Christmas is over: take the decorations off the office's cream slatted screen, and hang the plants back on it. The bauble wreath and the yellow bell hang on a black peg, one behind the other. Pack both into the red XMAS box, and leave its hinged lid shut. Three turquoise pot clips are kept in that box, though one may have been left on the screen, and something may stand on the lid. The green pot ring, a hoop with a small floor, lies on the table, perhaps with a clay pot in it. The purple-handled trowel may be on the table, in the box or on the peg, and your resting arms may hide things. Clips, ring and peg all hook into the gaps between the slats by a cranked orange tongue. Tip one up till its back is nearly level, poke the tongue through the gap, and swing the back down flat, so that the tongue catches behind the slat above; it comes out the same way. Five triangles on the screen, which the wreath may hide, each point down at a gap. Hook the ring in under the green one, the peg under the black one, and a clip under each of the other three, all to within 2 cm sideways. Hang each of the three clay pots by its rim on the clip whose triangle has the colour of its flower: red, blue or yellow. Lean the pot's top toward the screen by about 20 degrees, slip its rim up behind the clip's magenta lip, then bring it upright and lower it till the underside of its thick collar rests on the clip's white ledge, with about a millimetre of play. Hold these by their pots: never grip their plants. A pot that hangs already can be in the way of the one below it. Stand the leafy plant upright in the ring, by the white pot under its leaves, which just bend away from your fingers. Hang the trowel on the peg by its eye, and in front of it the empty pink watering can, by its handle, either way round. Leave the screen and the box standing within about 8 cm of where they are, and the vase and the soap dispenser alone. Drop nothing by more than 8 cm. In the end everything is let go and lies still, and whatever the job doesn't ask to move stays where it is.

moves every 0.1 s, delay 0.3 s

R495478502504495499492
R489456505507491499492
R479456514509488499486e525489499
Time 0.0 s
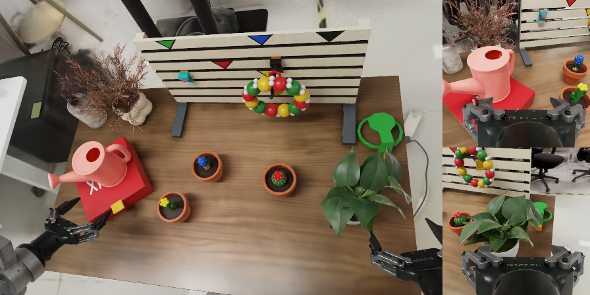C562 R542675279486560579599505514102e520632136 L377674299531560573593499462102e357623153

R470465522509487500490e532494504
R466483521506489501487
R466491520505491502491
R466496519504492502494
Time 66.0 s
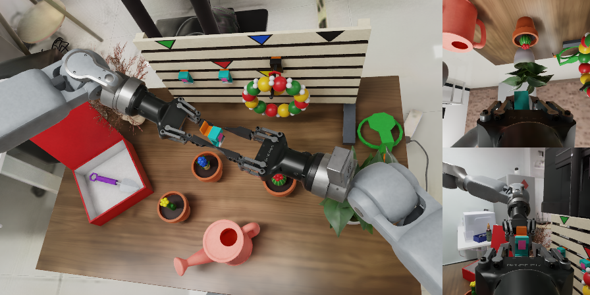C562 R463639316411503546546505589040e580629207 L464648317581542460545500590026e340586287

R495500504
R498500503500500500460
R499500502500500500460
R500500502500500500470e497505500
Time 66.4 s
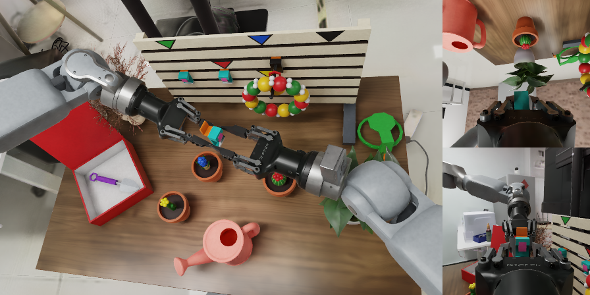C562 R461640318411503546546505589040e579631209 L464648317581542460545500590026e340586287

R499500500500499500475
R499500500500500500475
R499500499499500500475
hold
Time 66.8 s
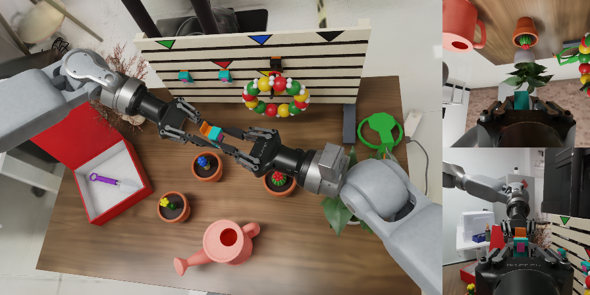C562 R460640318411503546546505589026e578632209 L464648317581542460545500589026e340586287

hold
hold
L500499500500500500514
L500499500500500500513
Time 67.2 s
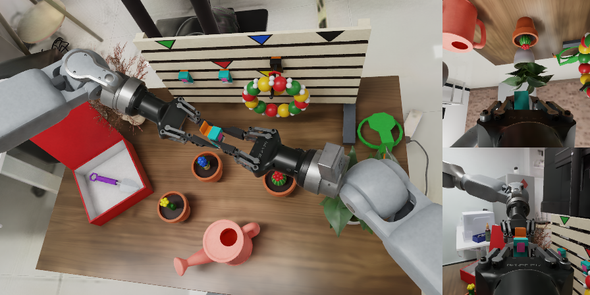C562 R460640319411503546546505588026e578632209 L464648317581542460545500590026e340586287

L499499501500500500511
R501499502 L496499500
R501499502 L484494507499499500500
R501500502 L473490513498498500500
L475492515499497500500
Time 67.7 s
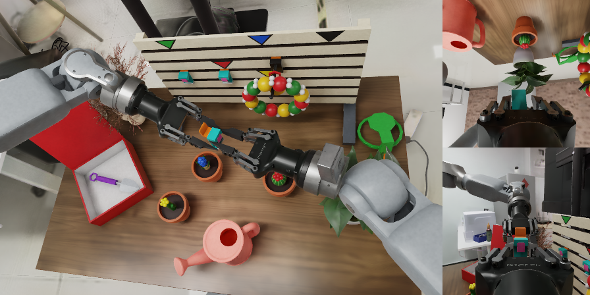C562 R460640318411503546546506589026e578632209 L464648317581542460544500590037e340586287

R503498511495505499490 L482500510496492501500
R505496520489510497490 L485506506491486502500
R505491521489511497490 L483513504489484502500
R505490519489511497490 L484516500490485502500
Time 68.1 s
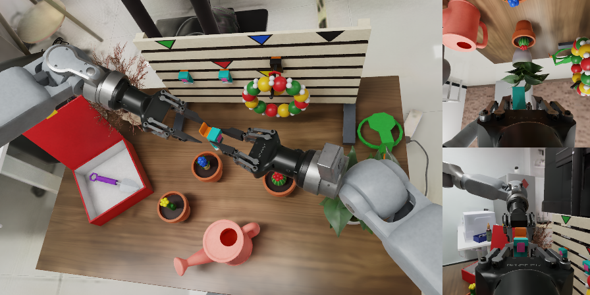C562 R460640319412505547547507588026e578633209 L455645321583541463540502592037e336585283

R505492519488512496490 L484516500490484502500
R505490518489511496490 L484515500489484502500
R505490517490511496490 L484517499489485502500
R506491518490512496490 L484517499490485502500
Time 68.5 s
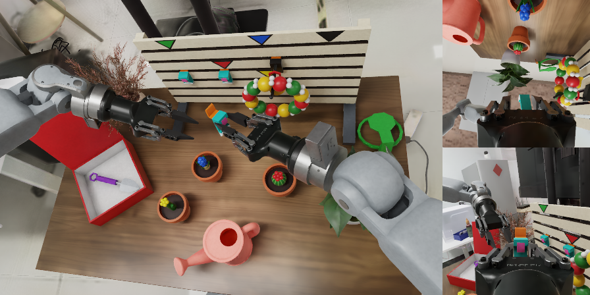C562 R463640328422520559563520575026e577633212 L449648325590538478517515597037e328586275

R506490517490511496490e495501530 L483518499489485502500
R507490517490511495490e500490536 L483517499489485502500
R509492517490511493490 L483518500490484502500
R507492516489511494490 L483517499490484502500
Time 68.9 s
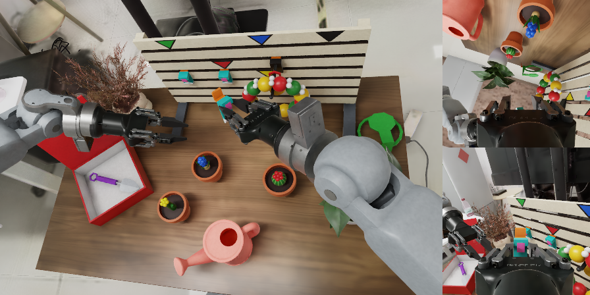C562 R467638336435536567576528559026e574636220 L442654328592538495493529596037e321586265

R509493516489511493490e502471545 L482518498489485502500
R511494517490511492490e497473545 L482517499489485502500
R511494517490511492490 L482517499489485503500
R510495517489511493490 L482517498489485502500
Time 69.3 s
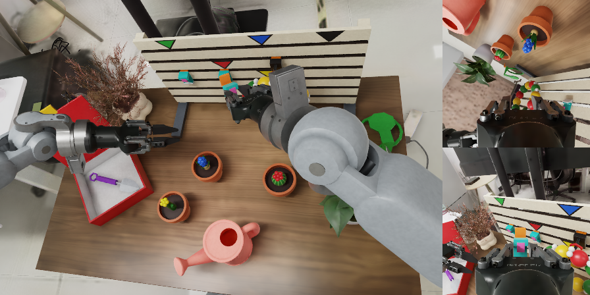C562 R471637342451553569587529539026e573630236 L434660330590541512470541586037e316586255

R510497517489511493490e490468541 L482516498490485502500
R511499517490511492490e491461539 L480518497489485503500
R513502517490511491490 L481516498489485503500
R510505516490510492490 L481516498490485503500
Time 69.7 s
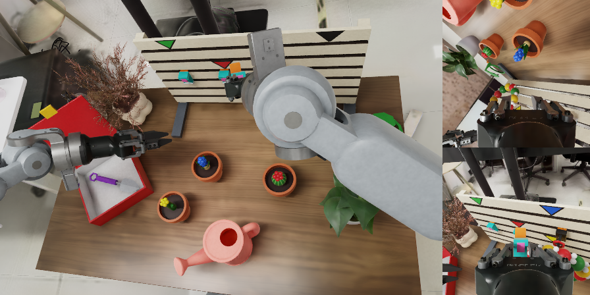C562 R475636348469569565595524520026e569621254 L426666332584546527450552569037e313585247

R509506514491509493490e488469526 L481516497490485502500
R508506512492508494490e491466521 L480516497489485502500
R510504511494508494490 L479516497489485503500
R507505509494507495490 L479515497489485503500
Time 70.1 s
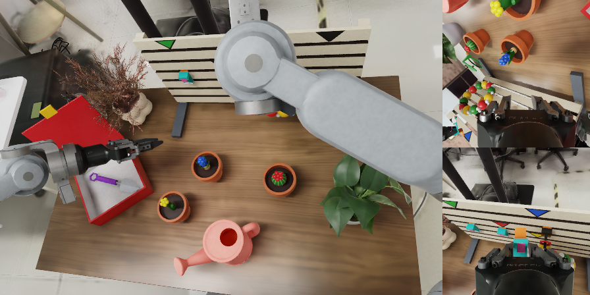C562 R479638354487581557599515502026e563609267 L417672333575554539433558547037e311585241

R505505507495505496490e494469512 L479514497489485503500
R507503508497505496490 L478513498490485503500
R506503506497504497490 L478511499490485503500
R503504503497503498490e495477506 L478510499490485503500
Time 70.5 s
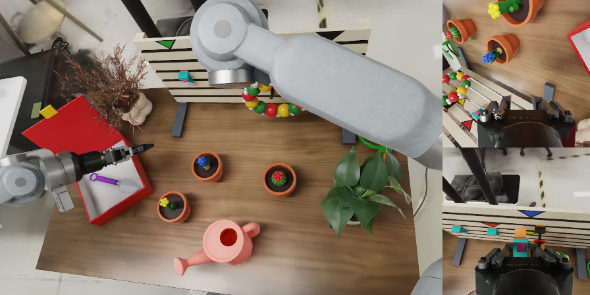C562 R481640356497586550599508493026e560599274 L408677333564562545424561523037e310584236

R504502504498503498490e497474505 L478509500490486503500
R504501504498503497490 L477510499490485503500
R503501503498502498490 L475509500490485503500
R502501502e498480502 L476509498490486503500
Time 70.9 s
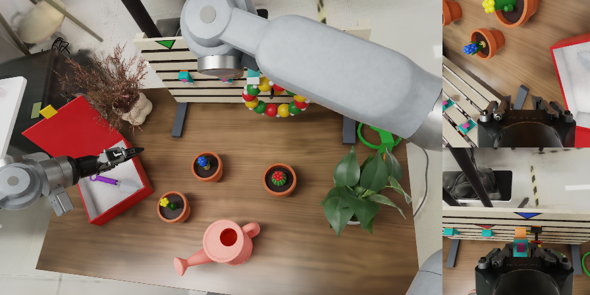C562 R483642358503589546599503487026e557589277 L397683332548574547419558492037e310584234

R502501502500501499490e500474500 L475508501490485504500
R505499503 L474508500490485504500
R503501501 L475507500490485504500
R501501500499501500490e498484500 L473508500489485504500
